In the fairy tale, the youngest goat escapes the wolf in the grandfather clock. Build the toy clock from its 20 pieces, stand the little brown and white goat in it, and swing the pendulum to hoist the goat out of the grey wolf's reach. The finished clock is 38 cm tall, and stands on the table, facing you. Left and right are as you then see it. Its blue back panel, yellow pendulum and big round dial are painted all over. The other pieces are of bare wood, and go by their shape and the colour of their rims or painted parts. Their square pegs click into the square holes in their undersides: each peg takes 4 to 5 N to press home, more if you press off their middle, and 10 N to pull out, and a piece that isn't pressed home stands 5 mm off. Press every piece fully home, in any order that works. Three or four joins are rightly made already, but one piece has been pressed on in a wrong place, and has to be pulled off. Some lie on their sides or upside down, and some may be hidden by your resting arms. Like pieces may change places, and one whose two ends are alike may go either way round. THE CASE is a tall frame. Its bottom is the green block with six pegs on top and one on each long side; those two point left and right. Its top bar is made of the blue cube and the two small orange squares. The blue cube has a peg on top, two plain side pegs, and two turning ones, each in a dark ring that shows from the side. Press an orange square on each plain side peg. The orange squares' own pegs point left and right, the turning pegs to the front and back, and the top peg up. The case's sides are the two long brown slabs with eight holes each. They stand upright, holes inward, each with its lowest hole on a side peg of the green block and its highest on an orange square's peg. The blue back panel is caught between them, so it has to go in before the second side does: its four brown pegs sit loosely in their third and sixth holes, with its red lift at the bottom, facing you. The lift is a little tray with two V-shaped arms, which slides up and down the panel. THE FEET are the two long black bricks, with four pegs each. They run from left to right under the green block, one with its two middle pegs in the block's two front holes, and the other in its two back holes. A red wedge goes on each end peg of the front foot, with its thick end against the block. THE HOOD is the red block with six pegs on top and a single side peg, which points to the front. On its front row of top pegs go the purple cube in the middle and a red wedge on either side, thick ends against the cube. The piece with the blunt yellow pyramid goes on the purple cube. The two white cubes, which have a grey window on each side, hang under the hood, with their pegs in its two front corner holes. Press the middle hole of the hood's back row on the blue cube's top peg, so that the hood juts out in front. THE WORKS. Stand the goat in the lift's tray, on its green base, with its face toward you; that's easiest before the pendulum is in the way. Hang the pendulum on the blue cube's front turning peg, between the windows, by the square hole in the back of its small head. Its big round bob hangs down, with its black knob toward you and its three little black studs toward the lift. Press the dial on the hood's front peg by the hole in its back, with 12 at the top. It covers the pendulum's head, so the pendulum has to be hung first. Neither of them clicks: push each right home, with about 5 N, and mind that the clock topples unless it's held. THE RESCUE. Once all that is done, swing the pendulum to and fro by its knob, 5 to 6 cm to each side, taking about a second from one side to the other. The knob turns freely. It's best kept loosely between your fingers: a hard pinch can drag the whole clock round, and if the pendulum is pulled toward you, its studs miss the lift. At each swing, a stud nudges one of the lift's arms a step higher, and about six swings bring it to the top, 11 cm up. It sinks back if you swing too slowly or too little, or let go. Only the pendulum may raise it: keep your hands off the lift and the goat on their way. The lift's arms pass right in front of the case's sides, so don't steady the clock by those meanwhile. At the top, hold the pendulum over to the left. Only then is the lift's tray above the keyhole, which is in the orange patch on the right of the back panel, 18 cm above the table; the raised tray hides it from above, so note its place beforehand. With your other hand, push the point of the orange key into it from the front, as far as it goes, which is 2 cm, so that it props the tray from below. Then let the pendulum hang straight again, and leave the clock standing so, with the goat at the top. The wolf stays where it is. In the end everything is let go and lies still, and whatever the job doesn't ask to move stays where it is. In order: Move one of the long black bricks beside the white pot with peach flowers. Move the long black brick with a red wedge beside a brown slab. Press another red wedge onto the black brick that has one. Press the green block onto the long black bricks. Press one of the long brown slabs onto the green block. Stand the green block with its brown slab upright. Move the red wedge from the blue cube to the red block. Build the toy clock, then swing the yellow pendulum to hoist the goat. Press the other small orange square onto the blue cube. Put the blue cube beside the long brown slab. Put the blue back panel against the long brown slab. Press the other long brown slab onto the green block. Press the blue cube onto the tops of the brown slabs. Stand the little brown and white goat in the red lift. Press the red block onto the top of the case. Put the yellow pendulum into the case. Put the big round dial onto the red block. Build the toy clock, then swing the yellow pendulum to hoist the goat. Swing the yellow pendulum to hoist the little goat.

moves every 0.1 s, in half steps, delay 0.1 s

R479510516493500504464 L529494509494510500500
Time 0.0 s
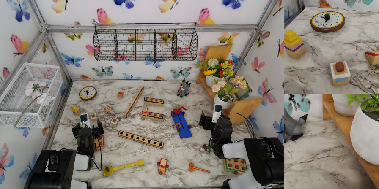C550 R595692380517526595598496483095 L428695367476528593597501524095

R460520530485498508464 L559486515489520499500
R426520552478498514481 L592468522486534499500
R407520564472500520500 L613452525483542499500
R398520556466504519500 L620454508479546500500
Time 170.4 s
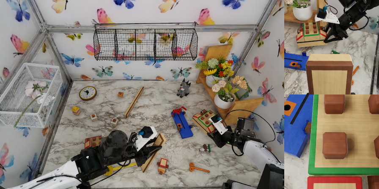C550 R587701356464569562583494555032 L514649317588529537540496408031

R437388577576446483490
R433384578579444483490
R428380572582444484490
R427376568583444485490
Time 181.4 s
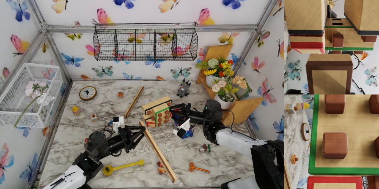C550 R527660361405504532498400508031 L502654332589501545496401511031

L499482501
L499482501
L499482501
L499480501
L499482501
L499482501
L499482501
L499480501
L499482501
L499482501
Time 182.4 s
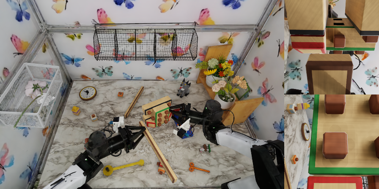C550 R527660361405504532498400508031 L502654332589501545496401511031

L497486503
L497486503
L497486503
L499486501
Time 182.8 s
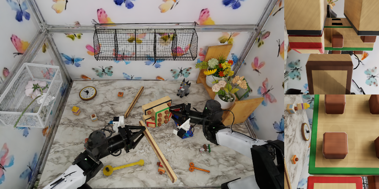C550 R527660361405504532498400508031 L502654332589501545496401511031

L499486501
L499486501
L499486501
L499486501
L499488501
L499494501
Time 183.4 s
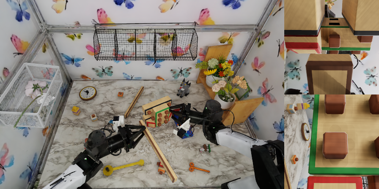C550 R527660361405504532498400508031 L502653332589501545496401510031

hold
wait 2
L503500503
L507498505
L511496506
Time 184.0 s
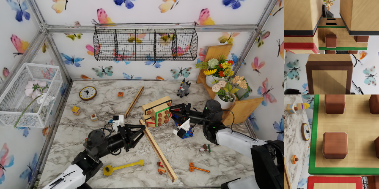C550 R527660361405504532498400508031 L502652332589500545495401510031

L512496508
L512496508
L511494509503500497490
L510492505
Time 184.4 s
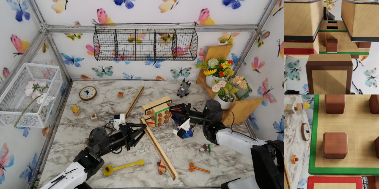C550 R527660361405504532498400508031 L503652334589502545496401512031

L507490502
L504488499504500496490
L504488499
L504490499
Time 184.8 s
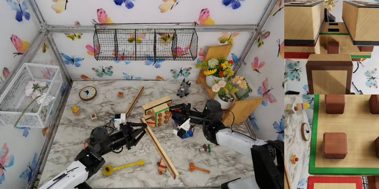C550 R527660361405504532498400508031 L503653334589502545496401512031

L504490499
L504490499
L504490499
L504492499
L503494500
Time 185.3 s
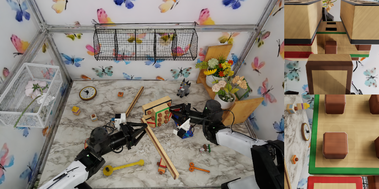C550 R527660361405504532498400508031 L503652334590501545496401511031

hold
hold
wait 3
L503500500
L505500503
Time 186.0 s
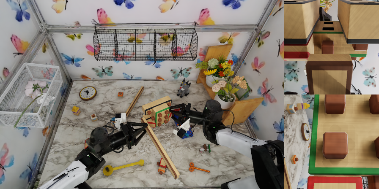C550 R527660361405504532498400508031 L504651334589500545495401510031

L510500505
L512500508
L515500508
L515498508
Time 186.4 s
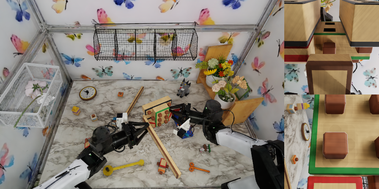C550 R527660361405504532498400508031 L505652335590501545495401511031

L514496509
L514494509
L508496506
L504498502
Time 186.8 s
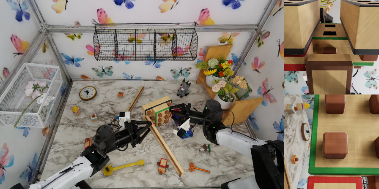C550 R527660361405504532498400508031 L508652336590501544495401511031

hold
hold
hold
hold
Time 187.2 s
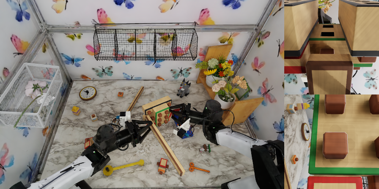C550 R527660361405504532498400508031 L508651336589500545495401510031

L500502503
L502504506
L502506509
L504506510
L501502507
hold
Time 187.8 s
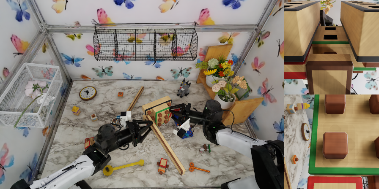C550 R527660361405504532498400508031 L509652337589500545495401510031

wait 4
L503500500
L506500500
L506500500
L504500502
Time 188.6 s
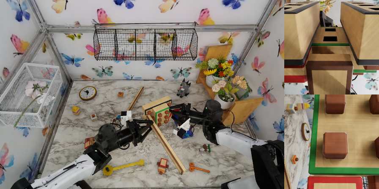C550 R527660361405504532498400508032 L509652338589500545495401510031

hold
L504500502
L504500502
L506500500
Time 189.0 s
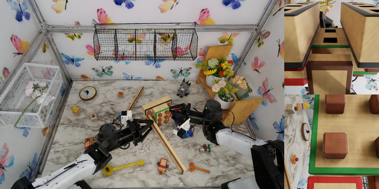C550 R527660361405504532498400508032 L510652338589500545495401510031

L506500500
L506500500
L507500502
L508500500
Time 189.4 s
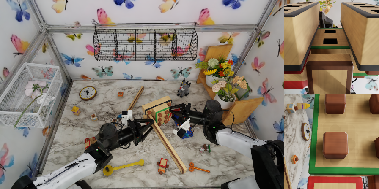C550 R527660361405504532498400508032 L510652338589500545495401510031

L507500502
L506500500
L504500502
hold
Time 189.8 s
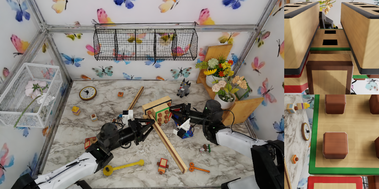C550 R527660361405504532498400508032 L511652339590500545495401510031

hold
hold
hold
hold
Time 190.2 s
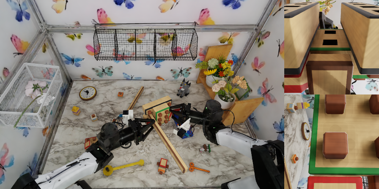C550 R527660361405504532498400508032 L511652339589500545495401510031

hold
hold
hold
R494500490500494500490 L509500498501504501490
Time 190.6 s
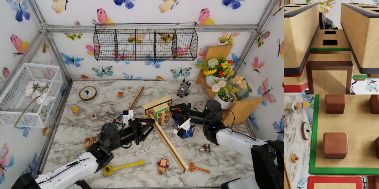C550 R528660361405504532498400508032 L511652339589500545495401510031

R487500479500490500490 L516500499
R479498468503482500490 L519500497501508501490
R470498454503476500490 L517500493501508501490
R462498443504470502490 L516500488501510501490
R456496432506464500490 L516500485500510500490
